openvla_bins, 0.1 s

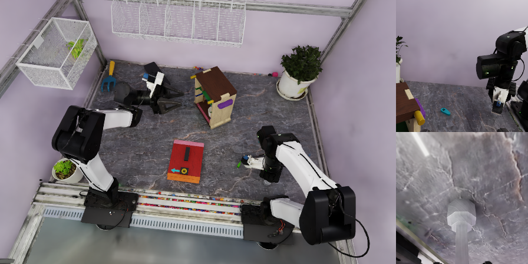R 289 176 847, 22 58 78, 45 -77 45, 28. L -67 -118 767, 99 6 -13, -12 80 -59, 47. Camera 888, 2 -50 -87

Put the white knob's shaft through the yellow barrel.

128 129 130 128 128 128 83 128 128 128 128 128 128 135
